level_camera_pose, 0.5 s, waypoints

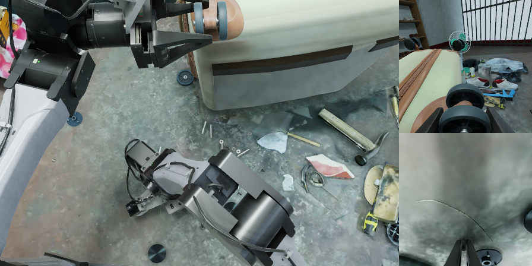R -60 899 163, 3 100 1, -46 0 89, 8. L 2 389 300, 100 0 6, 6 10 -99, 52. Camera 913, 0 94 34, 100 0 0
R485725291503600501454500589008 L500597325600500506506510401052

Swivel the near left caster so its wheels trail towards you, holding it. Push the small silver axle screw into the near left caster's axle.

R486724288503600501435501576001 L499597325600502495494511401045
